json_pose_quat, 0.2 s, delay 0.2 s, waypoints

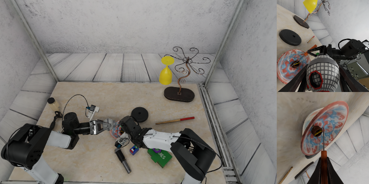R 320 -11 90, 69 28 -67, 32 70 63, 13. L 285 87 157, 19 -98 -6, -56 -15 81, 64. Camera -131 -80 895, 66 2 -75, 2 -100 -1
{"right": {"position": [0.320, -0.011, 0.090], "rotation": [0.312, 0.281, 0.869, 0.262], "gripper": 0.013}, "left": {"position": [0.285, 0.087, 0.157], "rotation": [0.632, 0.711, -0.155, 0.268], "gripper": 0.064}}

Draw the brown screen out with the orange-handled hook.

{"right": {"position": [0.317, -0.013, 0.081], "rotation": [0.313, 0.271, 0.876, 0.247], "gripper": 0.000}, "left": {"rotation": [0.631, 0.711, -0.155, 0.267], "gripper": 0.054}}
